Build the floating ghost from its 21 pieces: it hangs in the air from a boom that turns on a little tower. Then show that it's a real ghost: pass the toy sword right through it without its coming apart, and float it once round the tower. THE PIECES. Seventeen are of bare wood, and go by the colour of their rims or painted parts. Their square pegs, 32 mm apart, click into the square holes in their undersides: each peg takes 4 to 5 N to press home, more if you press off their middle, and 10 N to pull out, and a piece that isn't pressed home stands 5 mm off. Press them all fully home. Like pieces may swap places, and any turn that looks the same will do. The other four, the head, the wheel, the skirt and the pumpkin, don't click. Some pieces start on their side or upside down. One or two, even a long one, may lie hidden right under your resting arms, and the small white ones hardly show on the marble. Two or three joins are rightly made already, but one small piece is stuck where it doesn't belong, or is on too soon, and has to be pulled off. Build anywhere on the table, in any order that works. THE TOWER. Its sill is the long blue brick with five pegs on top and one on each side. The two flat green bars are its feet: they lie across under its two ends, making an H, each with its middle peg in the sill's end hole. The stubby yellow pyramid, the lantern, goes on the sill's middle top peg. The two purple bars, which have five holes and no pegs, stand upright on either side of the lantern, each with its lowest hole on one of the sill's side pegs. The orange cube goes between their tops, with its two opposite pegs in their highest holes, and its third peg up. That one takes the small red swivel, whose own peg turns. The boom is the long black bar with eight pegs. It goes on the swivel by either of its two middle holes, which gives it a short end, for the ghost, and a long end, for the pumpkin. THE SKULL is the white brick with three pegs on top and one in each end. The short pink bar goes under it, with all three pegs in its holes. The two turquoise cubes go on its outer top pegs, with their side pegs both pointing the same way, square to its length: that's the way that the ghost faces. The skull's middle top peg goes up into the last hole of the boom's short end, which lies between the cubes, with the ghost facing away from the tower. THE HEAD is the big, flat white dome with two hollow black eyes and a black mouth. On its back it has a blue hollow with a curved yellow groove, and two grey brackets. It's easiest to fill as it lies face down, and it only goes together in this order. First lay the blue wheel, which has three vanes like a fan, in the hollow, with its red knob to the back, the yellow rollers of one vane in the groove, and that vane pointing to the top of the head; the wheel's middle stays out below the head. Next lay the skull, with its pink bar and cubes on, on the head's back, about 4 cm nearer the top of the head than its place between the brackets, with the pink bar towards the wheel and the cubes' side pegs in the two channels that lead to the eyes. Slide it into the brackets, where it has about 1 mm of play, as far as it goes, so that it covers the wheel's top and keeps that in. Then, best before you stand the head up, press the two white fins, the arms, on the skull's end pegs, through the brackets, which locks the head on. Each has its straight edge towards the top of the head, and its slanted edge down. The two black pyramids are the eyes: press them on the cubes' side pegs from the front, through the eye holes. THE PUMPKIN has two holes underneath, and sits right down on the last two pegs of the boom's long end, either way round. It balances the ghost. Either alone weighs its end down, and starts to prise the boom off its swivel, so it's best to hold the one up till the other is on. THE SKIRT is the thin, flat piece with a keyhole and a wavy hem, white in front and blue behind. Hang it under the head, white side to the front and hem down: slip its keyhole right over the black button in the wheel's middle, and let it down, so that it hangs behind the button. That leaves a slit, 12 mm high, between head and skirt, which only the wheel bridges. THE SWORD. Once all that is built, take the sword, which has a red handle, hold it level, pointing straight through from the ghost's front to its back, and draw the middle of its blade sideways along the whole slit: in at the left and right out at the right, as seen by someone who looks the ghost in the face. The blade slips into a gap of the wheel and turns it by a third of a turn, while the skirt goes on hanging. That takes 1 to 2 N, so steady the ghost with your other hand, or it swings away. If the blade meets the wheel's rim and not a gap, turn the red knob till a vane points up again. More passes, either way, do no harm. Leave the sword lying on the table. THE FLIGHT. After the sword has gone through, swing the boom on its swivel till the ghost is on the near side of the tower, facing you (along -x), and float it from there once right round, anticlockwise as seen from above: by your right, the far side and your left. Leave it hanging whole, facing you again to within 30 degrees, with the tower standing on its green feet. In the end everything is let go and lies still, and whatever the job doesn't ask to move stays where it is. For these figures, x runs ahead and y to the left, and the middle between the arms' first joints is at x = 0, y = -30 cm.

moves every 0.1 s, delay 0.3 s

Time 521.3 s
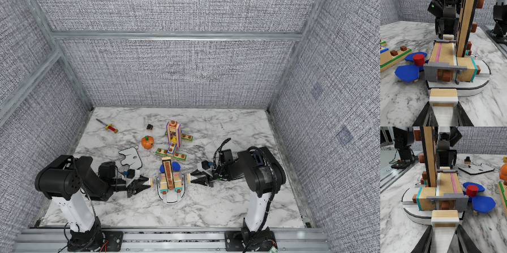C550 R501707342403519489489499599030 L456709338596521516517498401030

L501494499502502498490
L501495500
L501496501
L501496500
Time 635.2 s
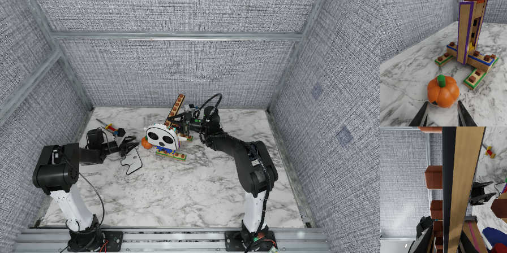C550 R477656386402499518500600501026 L434697389582526551551508414035

L503505500495503497500
L504505496496503498500
L504505494496503498500
L504505494496503498500
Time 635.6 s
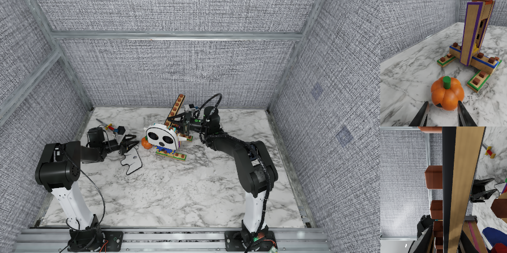C550 R477656386402499518500600501026 L433697391582526551552505415035

L504505494496503498500
L504505494496503498500
L504505494496503498500
L504505494496503498500
L503505495496502498500
L502504496497501499500
L501502497
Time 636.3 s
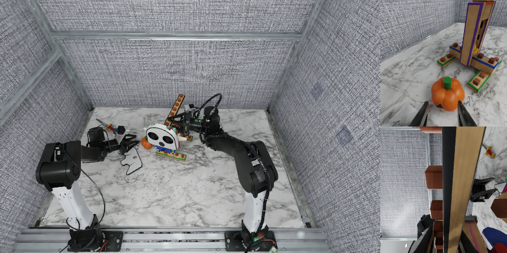C550 R477656386402499518500600501026 L434697391582526551551504414035

L501501498
L501501498
L501501498
L501501498
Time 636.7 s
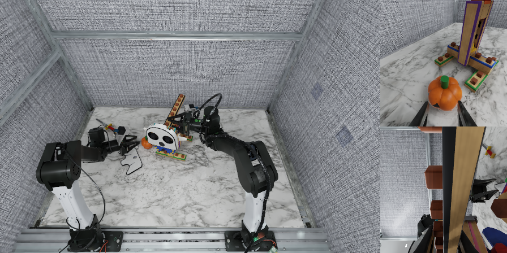C550 R477656386402499518500600501026 L434698391583526549551501414035

L500501498
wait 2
L505502502
L510503505500501499500
L516504509
L517504513
L513501515502499500500
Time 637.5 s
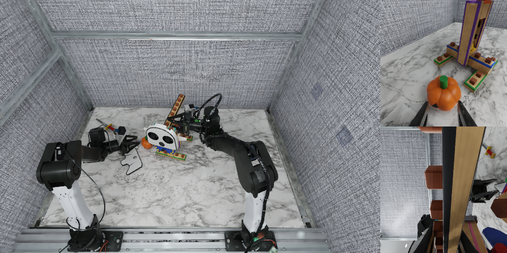C550 R477656386402499518500600501026 L435699390584526548550500413036

L509500516503498501500
L506500516503497502500
L504501514503496502500
L504501513503496502500
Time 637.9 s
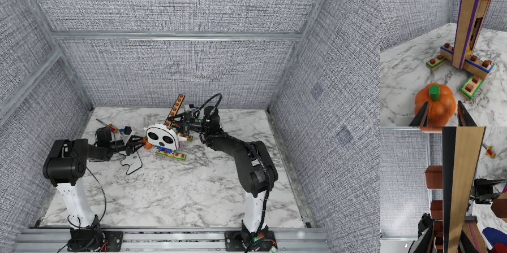C550 R477656386402499518500600501026 L442701391586525544546497411036

L502501512503496502500
L502501513503496502500
L503501513503496502500
L502501512503496502500
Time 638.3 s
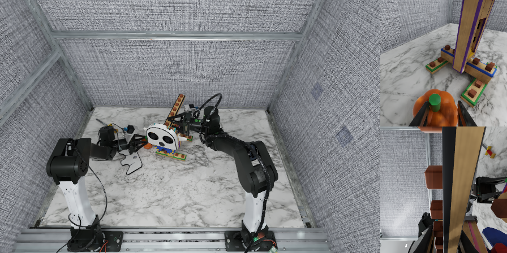C550 R477656386402499518500600501026 L444701393586525544546497411036

L500500511503496502500
L497500510503496502500
L496501509503496502500
L496501509503496502500
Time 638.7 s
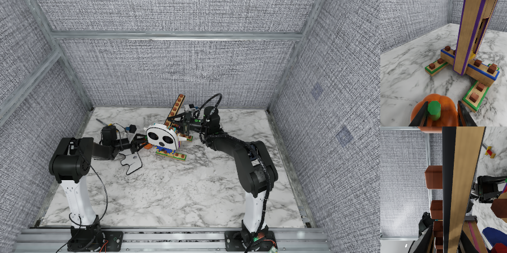C550 R477656386402499518499600501026 L446701394587525544546497411036

L496501509503496502500
L496501509502496502500
L496500508502496502500
L496501508502496502500
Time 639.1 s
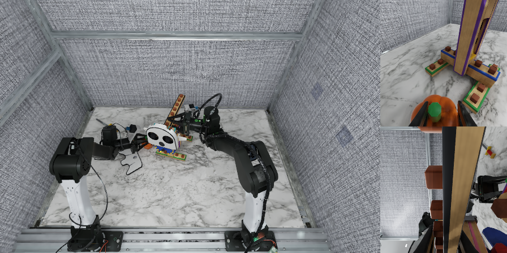C550 R477656386402499518499600501026 L447701395587525544546498411036

L496501508502496502500
L496501508502496502500
L496501508502496502500
L497501508502496502500
L497500507502497502500
L498500505502498501500
L498500504
L499500503
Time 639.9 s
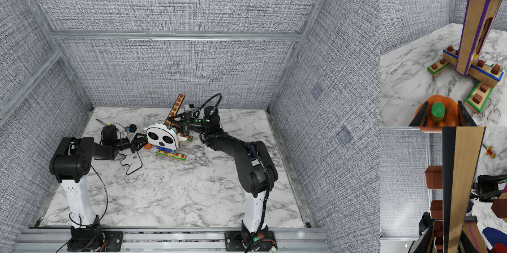C550 R477656386402499518499600501026 L446701396585525545547498412036

L499500503
L499500503
L499500502
L499500502
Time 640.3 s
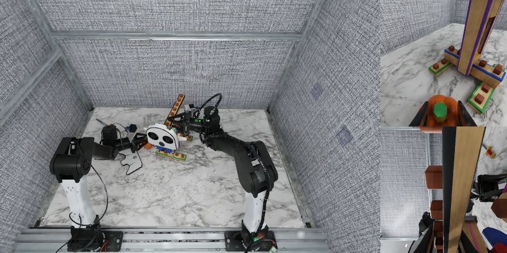C550 R477656386402499518499600501026 L446702396585525546548499412036

L499500502
L499500502
L499500502
L499499502
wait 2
L499499501500500500465
L500499501500500500465
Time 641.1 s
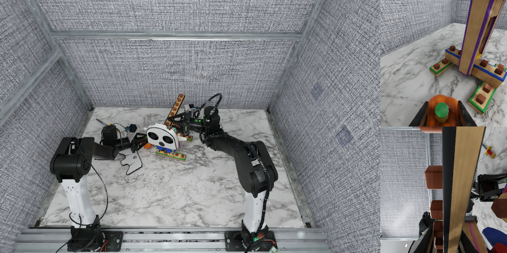C550 R477656386402499518499600501026 L446702397585525547548500412036

L500501499499500500486
L500501499499500500487
L500501499499500500487
L500501499499500500487
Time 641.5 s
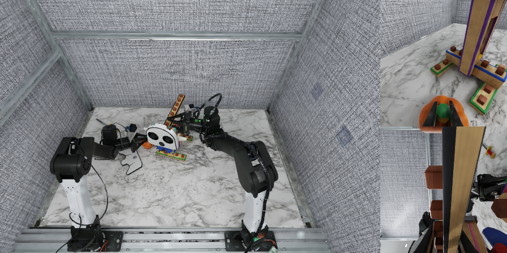C550 R477656386402499518499600501026 L446701397585525547549500413014

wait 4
R500502501 L500496500
R500503501 L500492500
R501506501501500500490 L500487500
R501508501 L500483499
R501510501 L500481499
R500511501501499500490 L500478499
R501514501 L500477500503500500490
R501518501501498500490 L501475501504501500490
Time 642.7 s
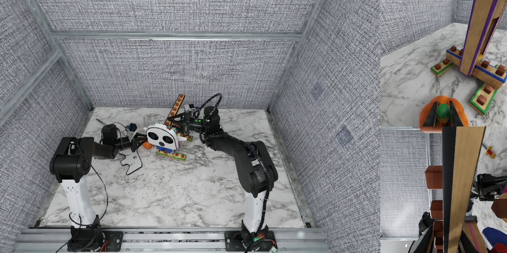C550 R477656386402499518499600501026 L446701397584526547549499413014

R501520502 L501474501505501499490
R501522502 L501474501506501499490
R502525504 L501474502507501499490
R502525504 L501474502507501499490
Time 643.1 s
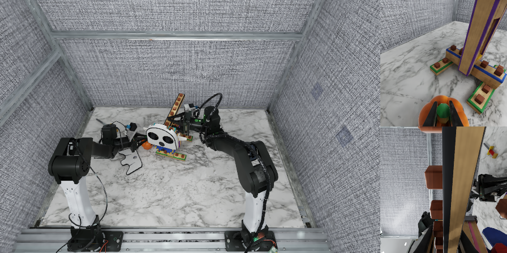C550 R477655385401498517498600503026 L445701397584528547550496413014

R502525504 L501474502507501499490
R501525504 L501474502507501499490
R501524503 L501474502507501499490
R501525503 L501475502507502499490
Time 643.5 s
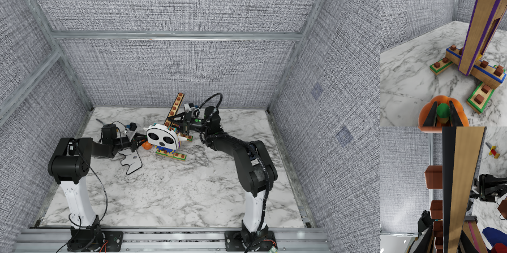C550 R477655385401497516498600505026 L445701397584528547550495413014

R501525503 L501480502507502500490
R501525503 L501488501505502500490
R501525503 L502493501503502500490
R501525503 L502494501503502500490
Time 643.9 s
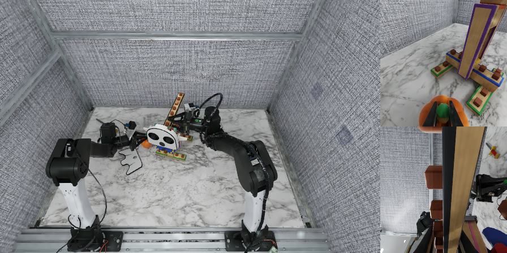C550 R477655385401497516498600505026 L445697397584527547550497413014

R501523503497500499490 L502493501504502500490
R501517502 L501492502504502500490
R501507500 L501492502504502500490
L501492502504502500490
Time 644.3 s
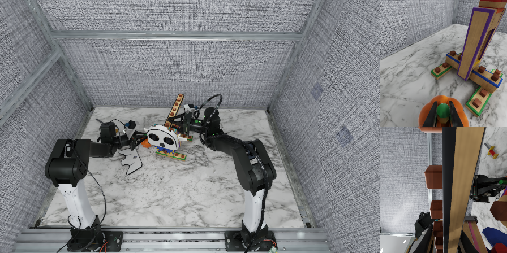C550 R477658386401498516498600504026 L445697397584527547550497413014

R501497499 L501492502505502500490
L502491502505502500490
L502492502505502500490
L502492502504502500490
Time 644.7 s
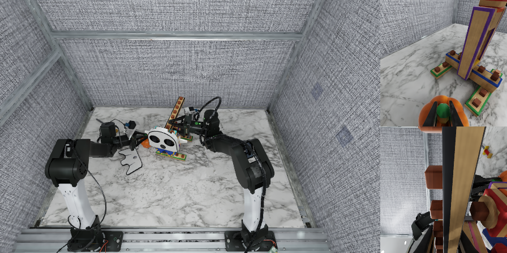C550 R477661386401498516499600503026 L445697396584527547550496413014

L501492502504502499490
L501492502504502499490
L501493501504502500490
L502493501504502500490
L502493501504502499490
L502493501504502499490
L502493501504502499490
L502493501504502500490
R500501499 L501493501504502500490
R500503499 L501493501504502499490
R500504499499500499490 L501493501504502499490
R500505500 L502493501504502500490
R499504500 L502494501504502500490
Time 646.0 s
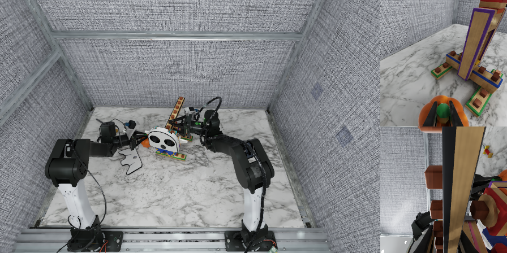C550 R477662386401498516499600503026 L445696397584527547550497413014

R499504501498500499490 L502494501504502499490
R499504501 L501494501504502499490
R499504501 L501494501504502499490
R499504501 L502494500503502500490
R499504501 L502494500503502500490
R499504501 L502495500503502499490
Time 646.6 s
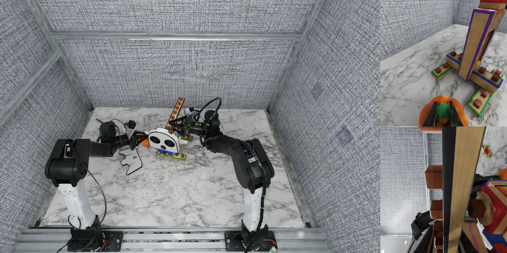C550 R477662386401498516499600502026 L445696397584527548550498413014

R499504501 L501495500503502499490
R499504501 L501494500503502500490
R499503500 L502495500503502500490
R499502501 L502495500503502499490
L502495500503502499490
L501494500503502499490
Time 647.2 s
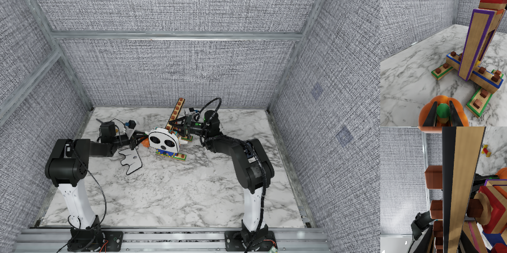C550 R477663386401499516499600501026 L445696397584527548550498413014

L502494500503502499490
L502494500503502499490
L502495500503502499490
L501495500503502499490
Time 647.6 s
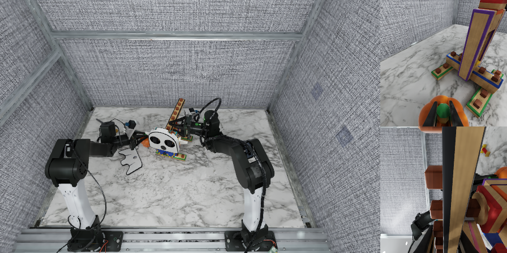C550 R477663386401499516499600500026 L445696397584527548550498413014

L501494500503502500490
L502495500503502499490
R500498500 L502495500503502499490
R500498500 L502495500503502499490
R500498500 L502495500503502500490
R500498500 L502495500503502500490
R500498500 L501495500503502499490
R500498500 L501495500503502499490
R500498500 L501495500503502499490
L502495500
R500498500 L502496500
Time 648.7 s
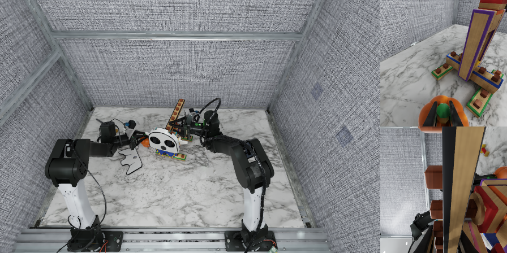C550 R477664386401500516500600500026 L445696397584527548550498413014

R500498500 L502497500
R500498500 L501497500
L501498500
L501498500
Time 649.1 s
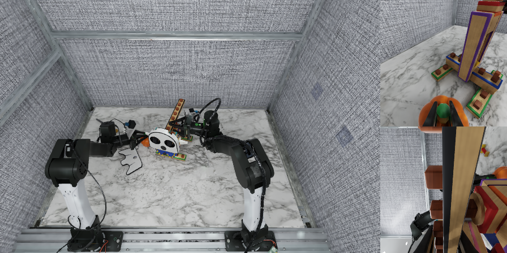C550 R477664386401500516500600500026 L446695397584526547549499413014

R500499499 L501498500
R499499499502499500490 L501498500
R499500499 L501498500
hold
R500501499
R500502499
R500503499
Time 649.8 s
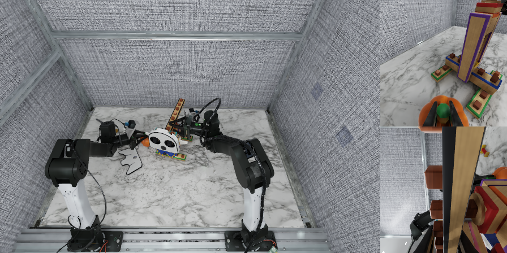C550 R477664386401500516500600501026 L446695397585525547549499413014

R499504499500499500490
R499504499
R500504499
R500503499
R500503499
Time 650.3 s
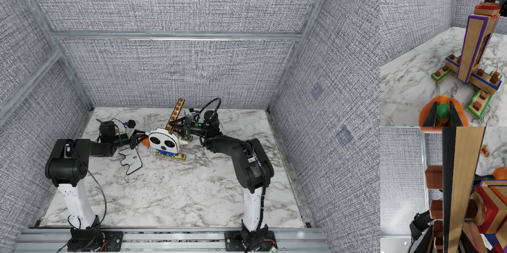C550 R477664386401500516500600501026 L446694397585524547548500412014

R499503499
R500503499
R500503499
R500502499
R499502499
R499502499
R500502499
R500502499
R500502499
R499502499
R500502499
R500502499
R500502499
R499502499
R499502499
R500502499
R500502499
R500502499
R499502499
R500502499
R500502499
R500503499
R499503499
R499505499499499500490
R499507499499498499490
R499506499
R499506499
R499506499
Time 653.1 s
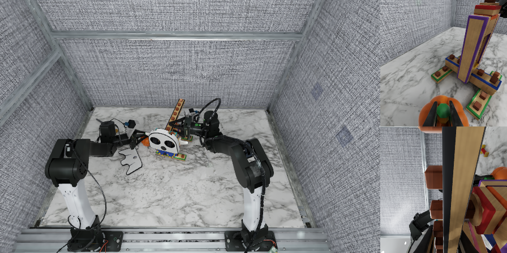C550 R477664386401500516500600501026 L446694397585524547548500412014

R500505499
R500504499
R500504499
R499504499
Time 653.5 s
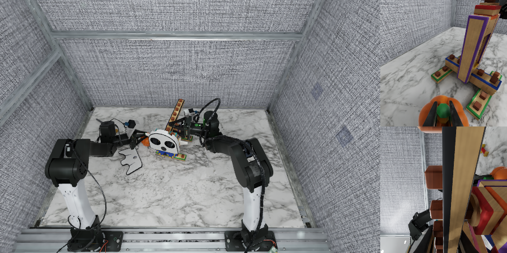C550 R477665386401500515500600502026 L446694397585524547548500412014

R499504499
R500504499
R500504499
R500504499
R499504499
R500504499
R500504499
R500504499
R499504499
R499504499
R500504499
R500503499
R500503499
R500503499
R500503499
R500503499
R499503499
R499503499
R499502499
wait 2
L502491501
